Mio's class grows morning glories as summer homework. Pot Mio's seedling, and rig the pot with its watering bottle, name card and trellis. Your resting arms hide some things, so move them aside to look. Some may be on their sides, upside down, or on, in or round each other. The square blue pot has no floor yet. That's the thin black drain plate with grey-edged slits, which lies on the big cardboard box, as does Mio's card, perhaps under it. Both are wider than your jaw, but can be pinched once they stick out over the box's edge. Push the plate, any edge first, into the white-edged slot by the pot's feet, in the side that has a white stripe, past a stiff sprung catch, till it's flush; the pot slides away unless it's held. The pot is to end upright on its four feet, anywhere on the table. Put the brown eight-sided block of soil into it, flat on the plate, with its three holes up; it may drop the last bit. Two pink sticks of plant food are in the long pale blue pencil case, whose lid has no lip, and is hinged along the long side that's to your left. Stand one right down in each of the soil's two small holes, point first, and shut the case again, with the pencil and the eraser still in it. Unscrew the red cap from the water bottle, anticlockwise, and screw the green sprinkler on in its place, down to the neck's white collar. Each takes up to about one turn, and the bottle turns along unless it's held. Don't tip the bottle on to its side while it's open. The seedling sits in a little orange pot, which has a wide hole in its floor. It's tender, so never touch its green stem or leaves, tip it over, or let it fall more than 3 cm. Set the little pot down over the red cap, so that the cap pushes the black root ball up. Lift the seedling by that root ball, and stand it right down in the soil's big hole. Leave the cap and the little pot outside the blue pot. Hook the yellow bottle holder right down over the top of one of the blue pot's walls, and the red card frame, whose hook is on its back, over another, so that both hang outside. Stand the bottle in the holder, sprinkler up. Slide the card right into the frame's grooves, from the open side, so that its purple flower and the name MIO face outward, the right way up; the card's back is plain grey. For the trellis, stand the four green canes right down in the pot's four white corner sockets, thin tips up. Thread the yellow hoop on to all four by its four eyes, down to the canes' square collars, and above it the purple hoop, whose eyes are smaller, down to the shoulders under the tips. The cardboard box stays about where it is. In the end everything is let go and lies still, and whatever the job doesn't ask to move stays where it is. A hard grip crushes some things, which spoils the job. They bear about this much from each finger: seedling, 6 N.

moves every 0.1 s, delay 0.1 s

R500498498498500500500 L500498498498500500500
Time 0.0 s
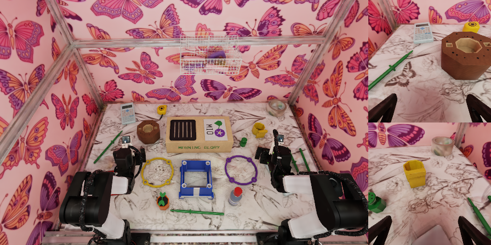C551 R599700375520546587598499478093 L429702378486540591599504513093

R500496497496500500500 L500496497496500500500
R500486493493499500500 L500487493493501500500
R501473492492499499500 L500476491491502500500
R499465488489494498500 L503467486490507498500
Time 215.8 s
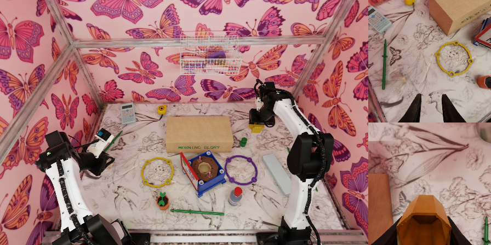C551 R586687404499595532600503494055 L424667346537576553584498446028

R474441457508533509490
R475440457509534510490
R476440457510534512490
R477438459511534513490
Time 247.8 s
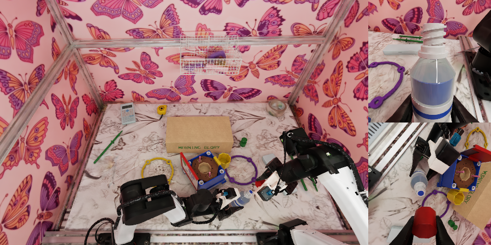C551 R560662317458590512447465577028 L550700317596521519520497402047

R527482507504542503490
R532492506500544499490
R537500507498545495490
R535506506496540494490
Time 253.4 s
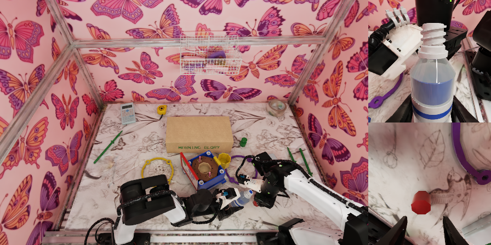C551 R575707321502600498554500584050 L550700317596522519520497402047

R509497507500512502500
R507492521500511502500
R506487535500511502500
R502477554500509502500
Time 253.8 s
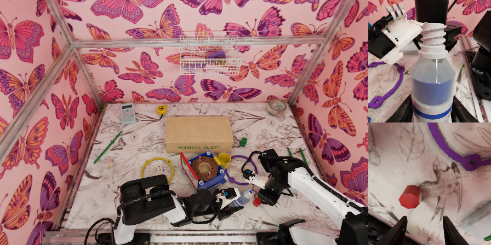C551 R580706324502600497564501577050 L550700317596522519520497402047

R499472562500506501500
R496469566499503501500
R496469564497501501500
R497470560496501501500
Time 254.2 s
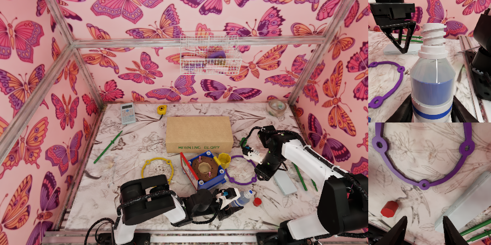C551 R580698346502600498570500571050 L550700317596522519520497402047

R498470557495501501500
R496476555495505501500
R495483554495508501500
R489502554497517501500
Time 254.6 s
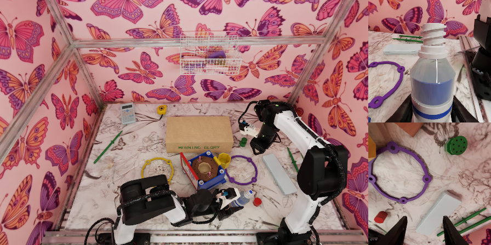C551 R579690368501600499571500570050 L550700317596522519520497402047

R484518555499526502500
R482530545500532502500
R482535539501534503500
R484526523501528502500
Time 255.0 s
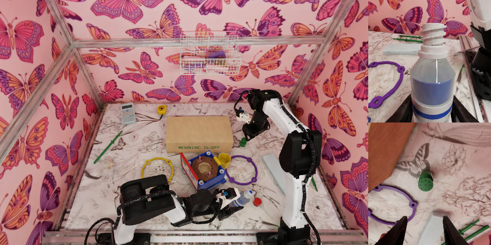C551 R577694388501600499584500555050 L550700317596522519520497402047

R487517516501522502500
R491506509501514502500
R493500507502508502500
R494499505502504502500
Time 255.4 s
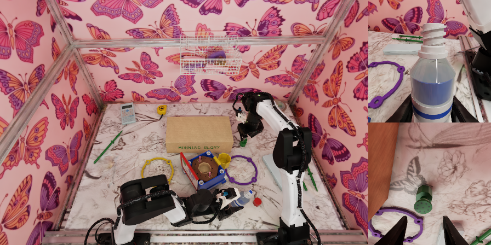C551 R575702393501600497594500534050 L550700317596522519520497402047

R494499504501502502500
R494499503
R494499503
R495500502
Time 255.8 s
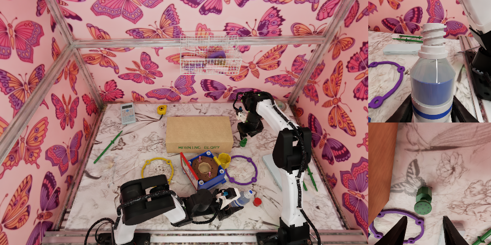C551 R575702393501600498595500531050 L550700317596522519520497402047

R496501501
R498501500
hold
hold
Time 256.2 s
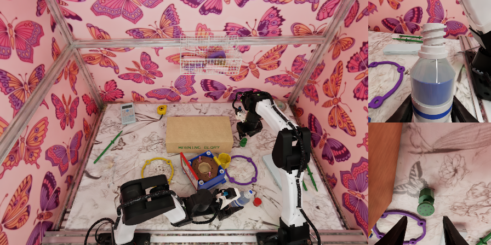C551 R573702394499600498595501530050 L550700317596522519520497402047

hold
R500504502501501500500
R500508504502502500500
R499518505503503500500
R500528505503504500500
R500531503502503500500
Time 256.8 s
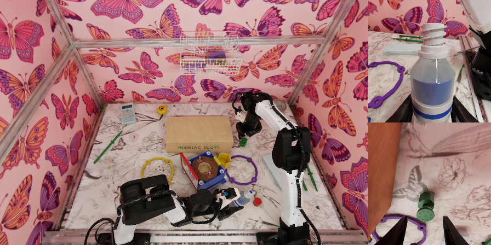C551 R573703395499600500596501529050 L550700317596522519520497402047

R500529504
R500524503501501500500
R501521500
R501514498499500499500
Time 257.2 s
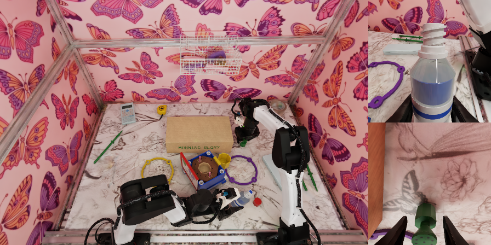C551 R573712395499600500596501527050 L550700317596522519520497402047

R502509494498500499500
R502506495
R502505495
R502505495
R502505495
R502505495
R502505495
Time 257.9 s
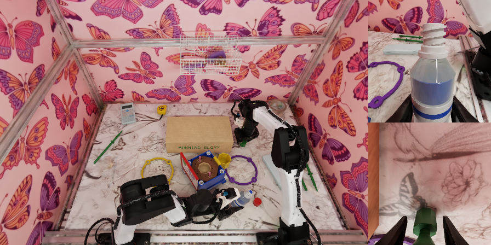C551 R573714395499600500596501527050 L550700317596522519520497402047

R502504496
R501501499
hold
hold
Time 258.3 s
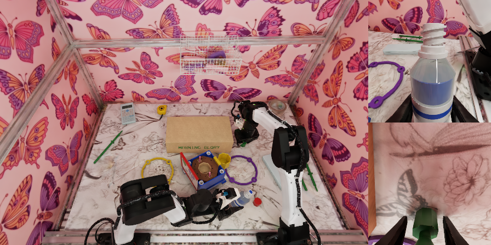C551 R573716393499600498596501527050 L550700317596522519520497402047

hold
R501500500500500500460
R501500500500500500460
R501499501500500500468
R501500500500500500472
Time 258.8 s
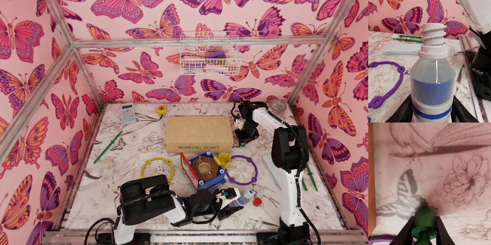C551 R573716393499600498596501527029 L550700317596522519520497402047

R501500500500500500472
R501500500500500500472
R501493498499500500490
R501487495498500499490
R501468496500500500490
R501450499503500500490
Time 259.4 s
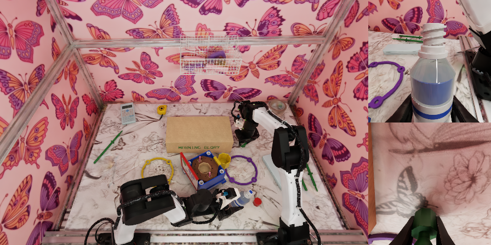C551 R573715392499600497596501527029 L550700317596522519520497402047

R500427504509500501490
R500408505514500502490
R499396497517496504490
R497394487518492504490
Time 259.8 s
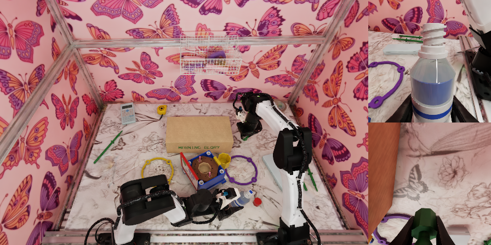C551 R573699395498600504596501527029 L550700317596522519520497402047

R492411470514481504490
R486428460510470504490
R481451453506461503490
R479469449503456502490
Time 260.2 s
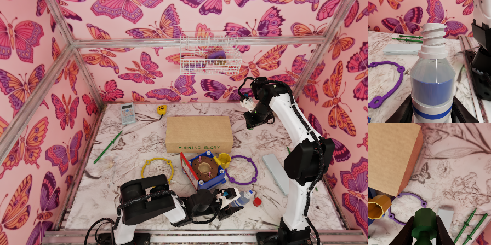C551 R571672388494598518591498542029 L550700317596522519520497402047

R480482448501454502490
R481485450502453502490
R483487449504452503490
R483488447505451504490
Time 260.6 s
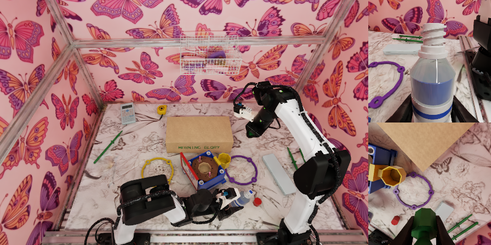C551 R566668373487598512565499576029 L550700317596522519520497402047

R484490446506451505490
R484491447506451506490
R486495446506451507490
R487497446506451507490
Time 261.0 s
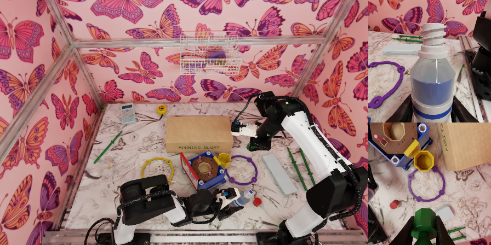C551 R561667356480598507525498597029 L550700317596522519520497402047

R488500444506451508490
R489501444507452509490
R490504443507452510490
R492505443507452510490
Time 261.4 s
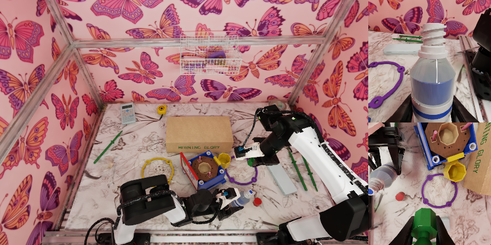C551 R558668339474597501480493598029 L550700317596522519520497402047

R492507445507453511490
R493509447507455511490
R495508458506463509490
R497505468505472507490
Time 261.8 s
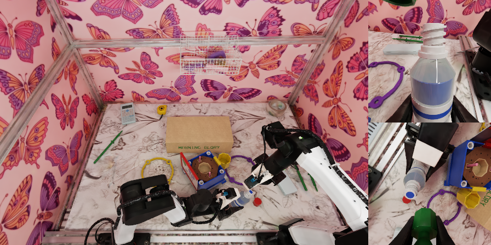C551 R557672322468595496442484580029 L550700317596522519520497402047

R497501481502482506490
R497499488500489504490
R496498491499494504490
R496498492498496503490
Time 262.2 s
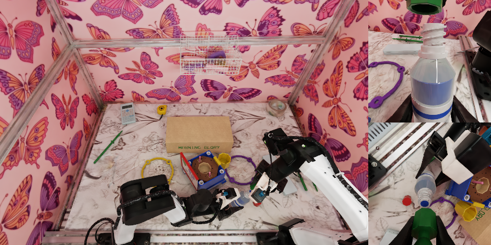C551 R557673318467594494430479568029 L550700317596522519520497402047

R497498492497497503490
R497498492497498503490
R497498493497499503490
R498499495
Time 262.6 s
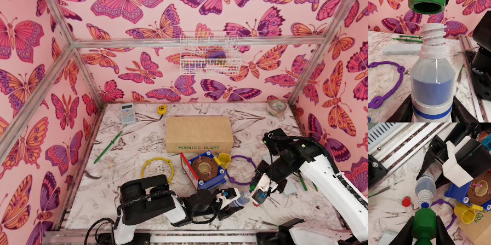C551 R557673317465593493428478566029 L550700317596522519520497402047

R499500496
R500500498
hold
hold
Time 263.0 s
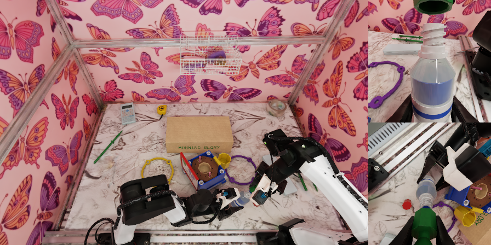C551 R556673316464593491428478566029 L550700317596522519520497402047

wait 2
R499503502501500500490
R497506503
R496509503
R494509504
R494509504
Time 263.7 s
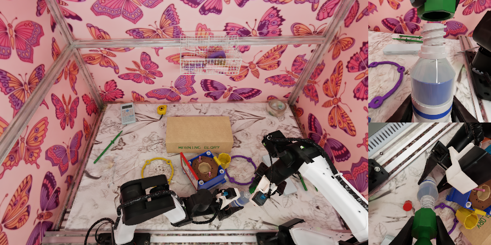C551 R556674315464593490428479566029 L550700317596522519520497402047

R494509505503501500490
R495508505503501500490
R495508504 L500498501
R496507503498510499490 L501496501
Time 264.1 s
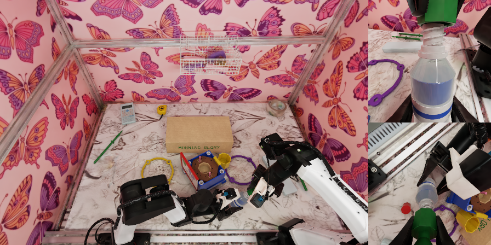C551 R555677315464593491427478565029 L550702317595524519521497402047

R497506502493520498490 L501494501
R497504502485538496490 L501493501501500497490
R498504502478553495490 L501492501501500497490
R498505501472565494490 L501492501501500497490
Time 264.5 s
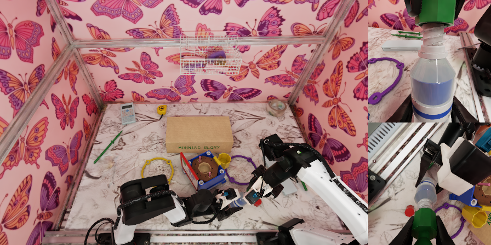C551 R554677316463593492443484581029 L550702317595525519520497402047

R498505501470571493490 L501493501
R498505501468574493490 L501494502
R497504501468575493490 L501494502
R498504502468576493490
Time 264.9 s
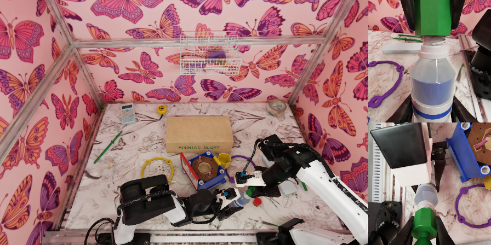C551 R555678317463593491495508600029 L550701317596522519520497402047

R500505502468577491490 L499502501
R500505502468577491490 L499503500
R500505502468577491490 L500502500
R500505503468577491490 L500502500
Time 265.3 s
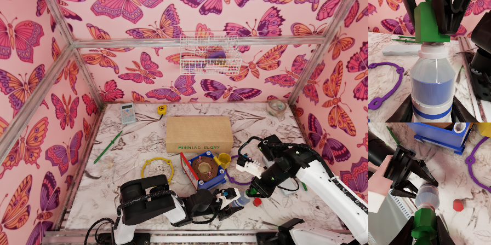C551 R556679317461592490568536564029 L551700317596521519520497402047

R500505503468577491490 L499503501
R500505503469576491490 L499503501
R500505503469576491490 L499503500
R500505503469576491490 L500502500
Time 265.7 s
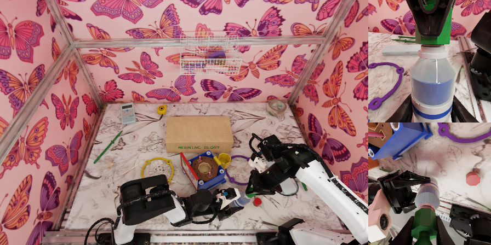C551 R558680316461591490592538489029 L551700316596521518520497402047

R500505503469577491490 L500502500
R500505503469576491490 L499502501
R500505503470576491490
R500504503474564492490
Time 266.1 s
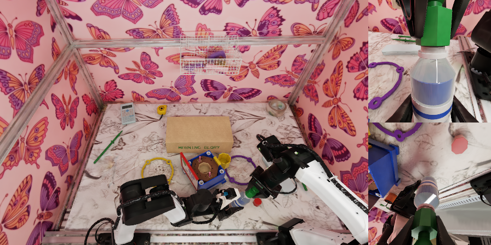C551 R558681314460591491560518422029 L551700316596521518520497402047

R500504503479553493490
R500503503487534495490
R500504502493520496490
R500503503497510497490
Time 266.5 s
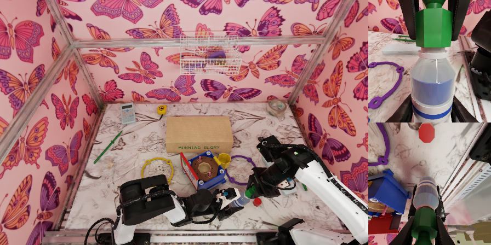C551 R558681313461591492519499402029 L550700317596522519520497402047

R500503503499505498490
R501503502500503498490
R501503502
R501503502
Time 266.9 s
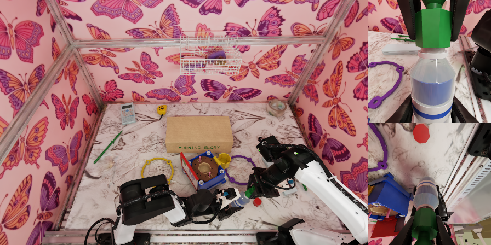C551 R558681313461592492511496401029 L550700317596522519520497402047

R501502502
R500501502
R501501502
R501501502
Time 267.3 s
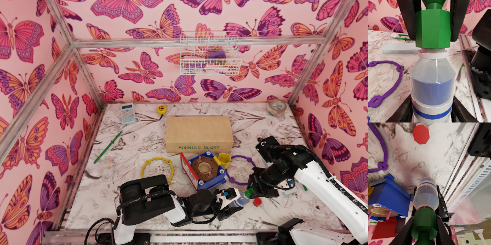C551 R557681313462592492510496401029 L550701317596522519520497402047

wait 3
R501500501500500500522
R501500501500500500522
R500500501500500500519
hold
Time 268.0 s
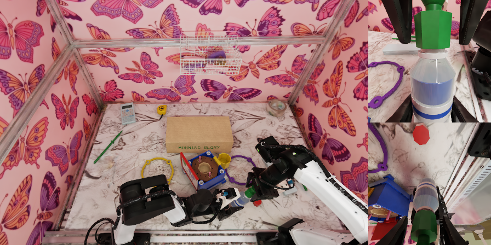C551 R558682313462592492510495401049 L550700317596521519520497402047

L500502499
L500502499
R500499501504490501500 L500502499
R500499501508481502500 L500502499
R500499501516462504500 L500502500
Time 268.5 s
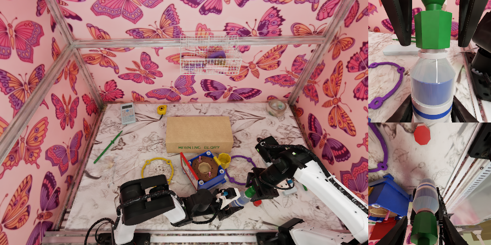C551 R558682313462592492514497401049 L550700317596521519520497402047

R500498501522448505500 L500502500
R500498501527436506500 L500502500
R500498501529430507500 L500502500
R500497501530426507500 L500502500
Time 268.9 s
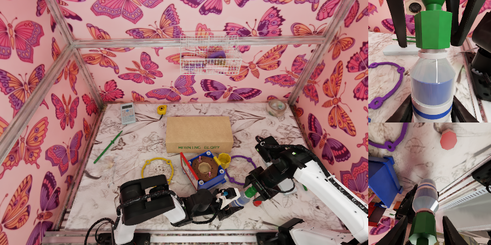C551 R558682314462592491558516420049 L550700317596521519520497402047

R500497501531425508500 L500502500
R500497501531424508500
R500496501532423508500 L500502500
R499496501532423508500
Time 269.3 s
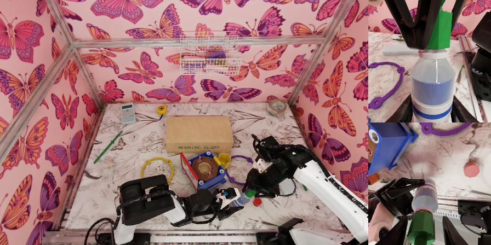C551 R558682316463592490592536485049 L550700317596521519520497402047

R499496501532423508500
R499496501532423508500
R499496501532423508500
R499495501531423508500
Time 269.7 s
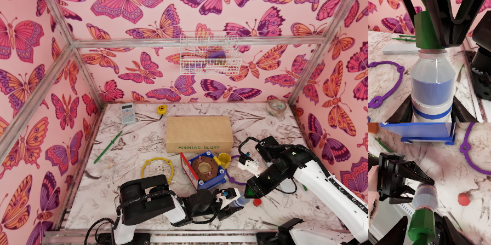C551 R556682317464593490572535560049 L550700317596522519520497402047

R499495501531423508500
R499495501531423508500
R499494501532423509500
R499494501531424509500
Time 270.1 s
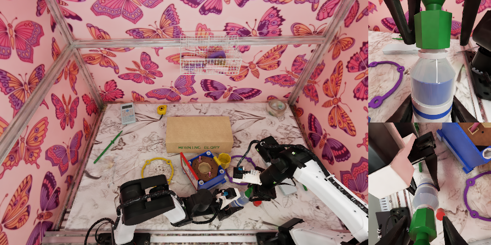C551 R555681317465593489518518597049 L550700317596522519520497402047

R499494501531424509500
R499494500526436508500
R499493500522448507500
R499493500514467505500
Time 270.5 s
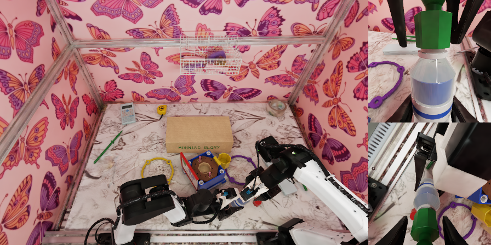C551 R554681316465593491443487581049 L550700317596522519520497402047

R499493500508481504500
R499493500504491503500
R498493500502496502500
R498493500501498502500
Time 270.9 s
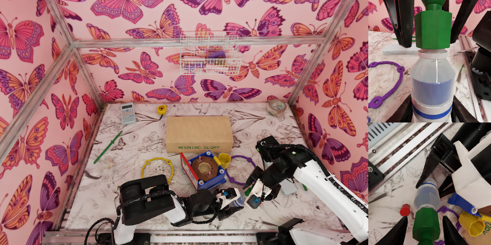C551 R554681315465593491428480566049 L550700317596522519520497402047

R498493500
R499495499
R499497498
R499498497
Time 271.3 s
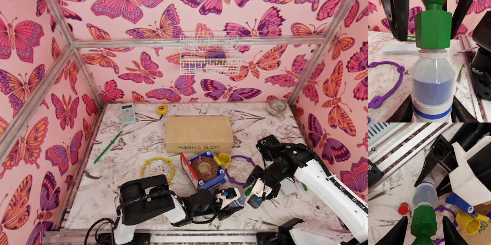C551 R554680316465593492426478564049 L550700317596522519520497402047

R499498498
R498498499
hold
hold
